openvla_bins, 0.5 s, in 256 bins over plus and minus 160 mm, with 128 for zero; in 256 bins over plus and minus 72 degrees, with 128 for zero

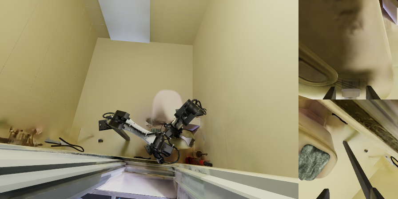R 15 339 1038, -16 49 86, -84 39 -38, 46. L 240 290 1267, 28 50 82, 52 -79 31, 35. Camera 1189, 0 -36 -93

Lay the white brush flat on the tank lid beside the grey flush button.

128 128 129 128 128 128 129 120 104 79 128 128 128 121
